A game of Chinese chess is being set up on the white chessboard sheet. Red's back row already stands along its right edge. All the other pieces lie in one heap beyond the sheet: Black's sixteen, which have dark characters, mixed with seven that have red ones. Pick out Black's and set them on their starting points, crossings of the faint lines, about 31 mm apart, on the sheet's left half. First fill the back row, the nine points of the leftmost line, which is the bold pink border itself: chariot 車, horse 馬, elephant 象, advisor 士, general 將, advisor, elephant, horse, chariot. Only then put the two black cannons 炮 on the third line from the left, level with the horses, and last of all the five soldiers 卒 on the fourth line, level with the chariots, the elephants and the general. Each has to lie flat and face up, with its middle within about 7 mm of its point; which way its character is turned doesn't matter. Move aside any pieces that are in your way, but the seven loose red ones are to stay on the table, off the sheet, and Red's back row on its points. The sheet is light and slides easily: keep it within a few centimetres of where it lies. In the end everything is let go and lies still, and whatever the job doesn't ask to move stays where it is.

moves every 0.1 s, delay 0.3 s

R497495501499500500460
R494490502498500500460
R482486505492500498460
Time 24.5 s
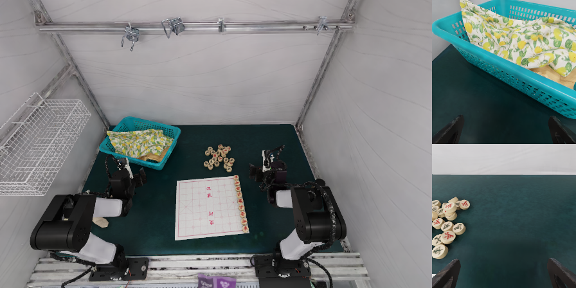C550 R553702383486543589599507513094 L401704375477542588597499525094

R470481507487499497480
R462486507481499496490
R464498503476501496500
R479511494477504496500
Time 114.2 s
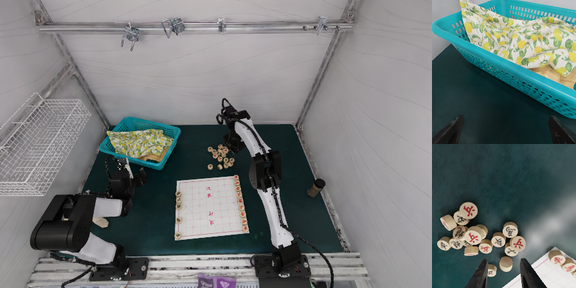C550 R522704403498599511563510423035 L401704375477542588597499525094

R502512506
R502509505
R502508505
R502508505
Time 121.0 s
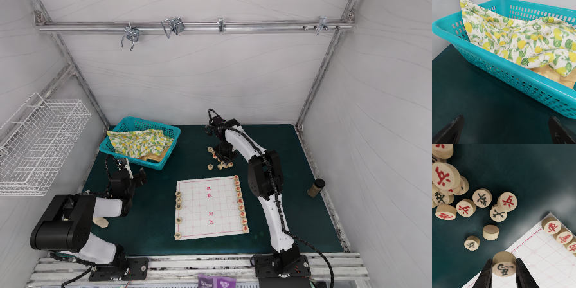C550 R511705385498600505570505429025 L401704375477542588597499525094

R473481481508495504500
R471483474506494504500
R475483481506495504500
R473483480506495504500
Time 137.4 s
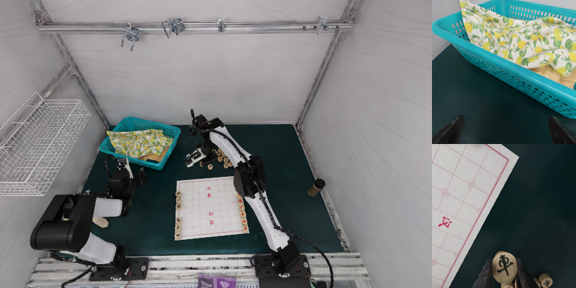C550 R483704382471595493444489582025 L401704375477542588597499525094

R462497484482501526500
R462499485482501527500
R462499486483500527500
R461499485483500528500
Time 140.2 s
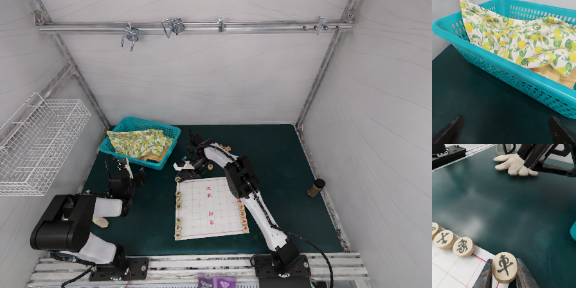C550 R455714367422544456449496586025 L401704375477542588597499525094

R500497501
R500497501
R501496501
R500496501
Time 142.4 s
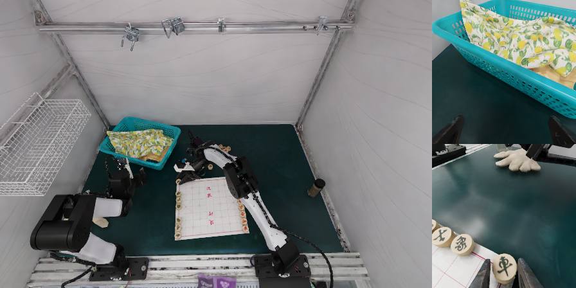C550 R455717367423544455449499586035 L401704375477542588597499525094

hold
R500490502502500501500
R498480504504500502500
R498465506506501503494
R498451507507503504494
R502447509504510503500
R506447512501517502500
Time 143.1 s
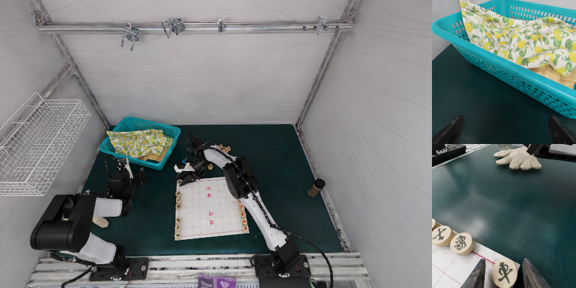C550 R455718367423544455449500586039 L401704375477542588597499525094

R509455516499523500500
R508464522498526500500
R508471525498528499500
R507472527498528499500
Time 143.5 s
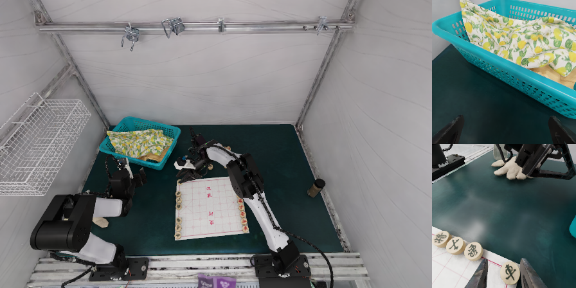C550 R457709366420544460457502590035 L401704375477542588597499525094

R508471527498529500500
R509469528499529500500
R511469527499530500500
R511468528499530500500
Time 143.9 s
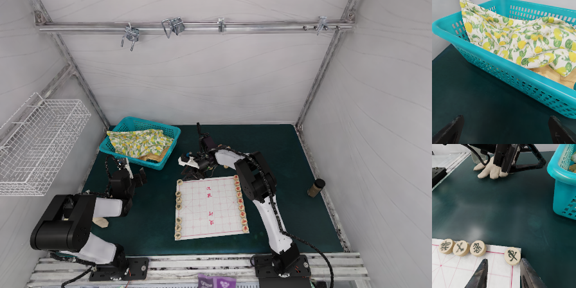C550 R462707368415546476480513597035 L401704375477542588597499525094

R512469527499530500500
R513470527499530501500
R515472527499530500500
R516472527499531500500
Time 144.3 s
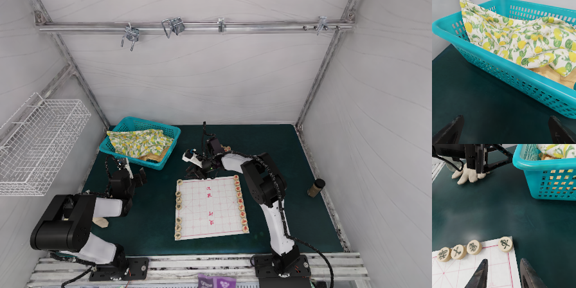C550 R466705371414550494507522597035 L401704375477542588597499525094

R516472527499531500500
R517471526500531500500
R517472525500531500500
R517472524500531500500
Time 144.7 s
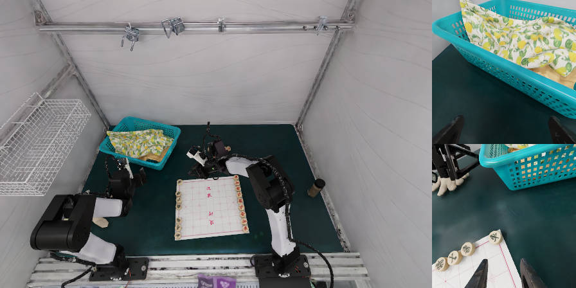C550 R471705374417555512533530590035 L401704375477542588597499525094

R517473524500531500500
R518473523500531500500
R518475520499530500500
R519477517498530500500
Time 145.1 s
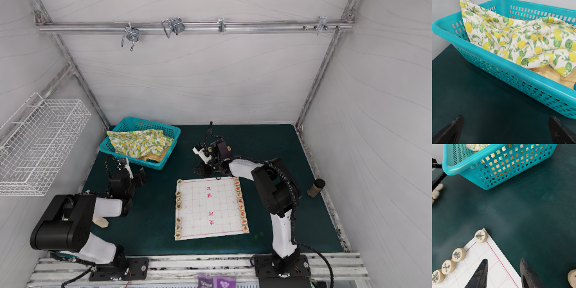C550 R477704378426561529557534575035 L401704375477542588597499525094

R520478517497530499500
R520479516497530499500
R520478516498530499500
R519474518499531499500
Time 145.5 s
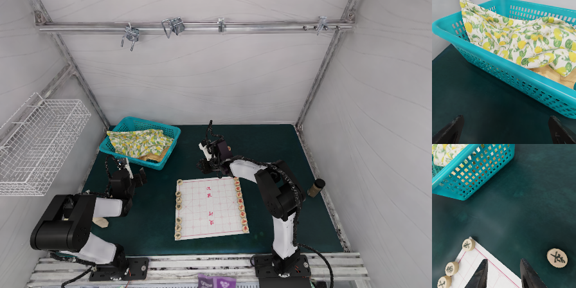C550 R483703382440568543578536551035 L401704375477542588597499525094

R519470520500531500500
R519469521500531500500
R520471520500531499500
R521475518499531498500
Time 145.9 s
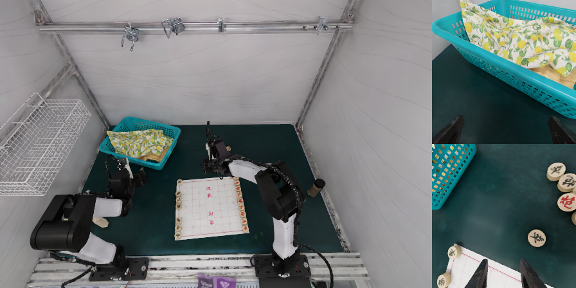C550 R488706384455575548589535529035 L401704375477542588597499525094

R521481516498531498500
R522488514497531497500
R524495513496531496500
R524498511495530495500
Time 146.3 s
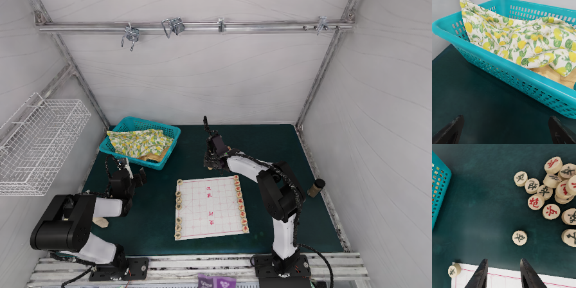C550 R494700388472580554594534499035 L401704375477542588597499525094

R525497511495530495500
R525495511495531495500
R526496510495531495500
R527497509495531494500
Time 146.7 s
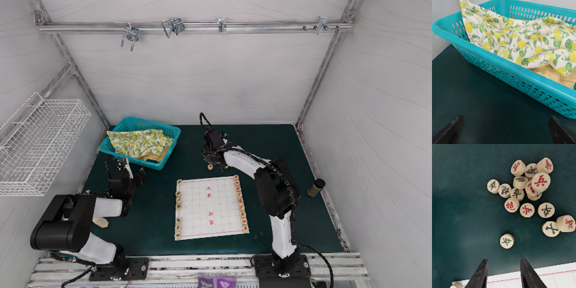C550 R498701390487585551592529475035 L401704375477542588597499525094

R529500507495531493500
R531501507494531493500
R532502507495529493500
R531503506496525493500
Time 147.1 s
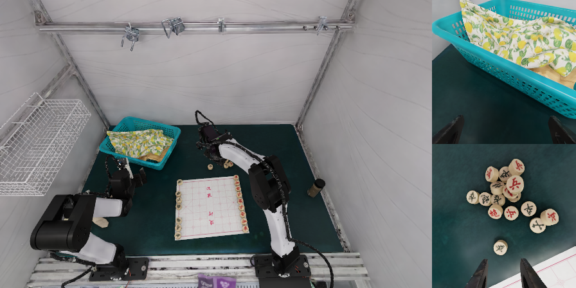C550 R502702393502590544583523450035 L401704375477542588597499525094

R529503504497521493500
R523500503500515493500
R518499503501510494500
R514499503502506494500
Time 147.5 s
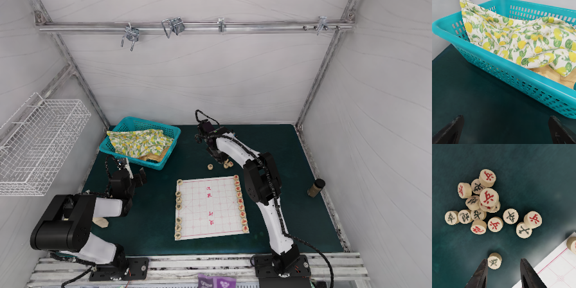C550 R508705394514593534569515429035 L401704375477542588597499525094

R512500505503504495500
R512502507503504495500
R512503507503504495500
R512504507503504494500
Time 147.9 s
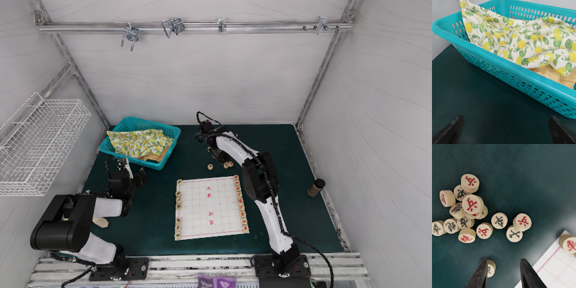C550 R510707393519594529564511424035 L401704375477542588597499525094

R511501507504503495500
R510497507504503495500
R510495507505502495500
R510495507505502495500
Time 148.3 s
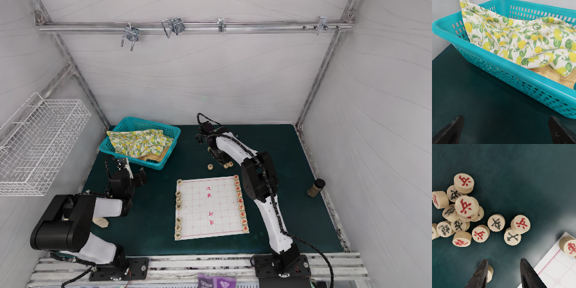C550 R511709393520594527563509423035 L401704375477542588597499525094

R510495507505503495500
R509495506504502496500
R507497505503502497500
R504497503
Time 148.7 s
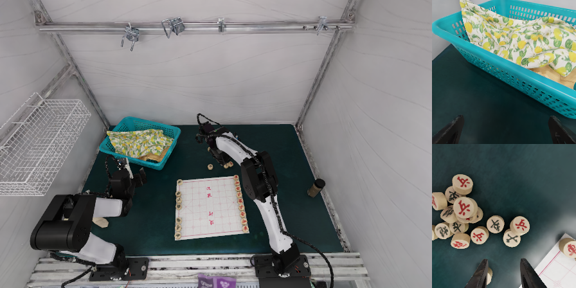C550 R512709394521594528563509423035 L401704375477542588597499525094

R501498502
hold
R498499500
R498499500
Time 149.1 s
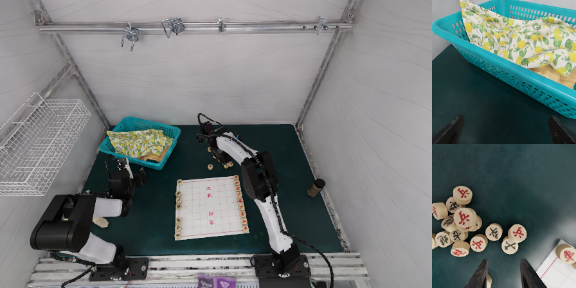C550 R514708395525592529562508422035 L401704375477542588597499525094

R498499500
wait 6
R499508499498500500500
R500516498497500499500
R500516498497500499500
R500522497495500498500
R501525495494500498500
R501525495494500497500
R501519496495500498500
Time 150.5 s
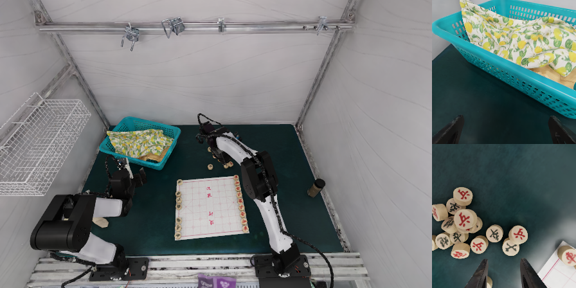C550 R514710395525592529562508422035 L401704375477542588597499525094

R500516496496500499500
R500514497497500499500
R500515497497500499500
R501516497496500499500
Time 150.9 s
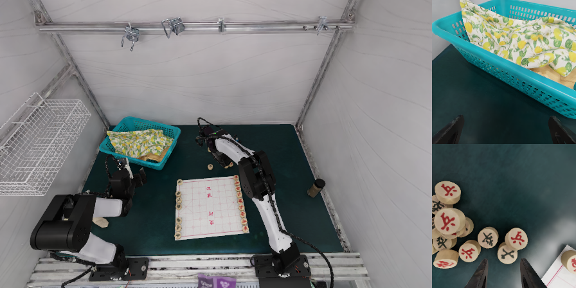C550 R514715394527593526562504421035 L401704375477542588597499525094

R502517496496500498500
R501516495496500498500
R501513496496500499500
R501511497497500499500
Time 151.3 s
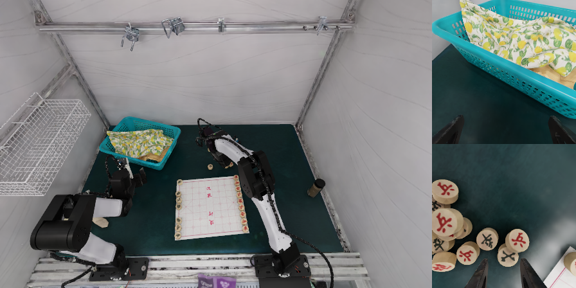C550 R514717394528593525562503421035 L401704375477542588597499525094

R501510497497500499500
R500509496
R500509497
R501509497
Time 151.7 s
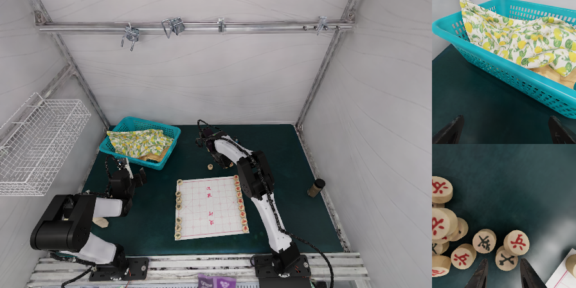C550 R515718394528593524562502421035 L401704375477542588597499525094

R501508497
R500504498
hold
hold
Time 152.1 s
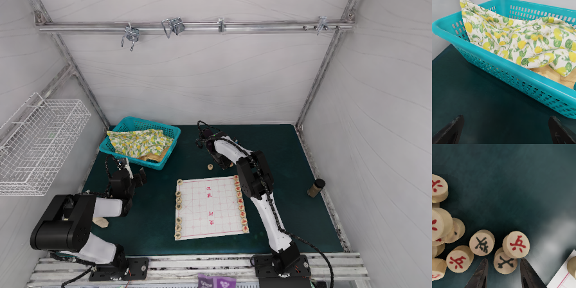C550 R515720394529593523562501421035 L401704375477542588597499525094

hold
R499500498
R499500497
R500500497
R501500498
R501500498
R501500498
R501500498500500500485
R501500498500500500485
R501499499500500500492
